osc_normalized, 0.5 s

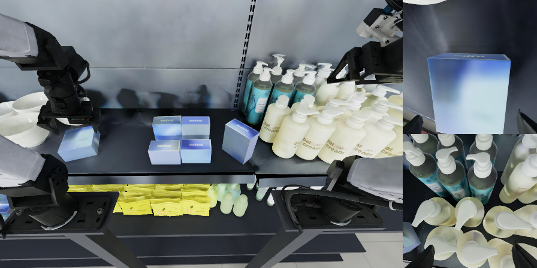R 213 -361 244, 66 10 -75, 7 -100 -7, 76. L 224 370 74, 10 25 -96, 31 -93 -20, 91. Camera -165 3 404, 75 -2 -66, -2 -100 1

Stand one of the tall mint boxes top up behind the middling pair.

[0.000, 0.000, 0.000, 0.000, 0.000, 0.000, -0.64, -0.034, 0.077, -0.076, 0.000, -0.008, 0.032, -1.00]
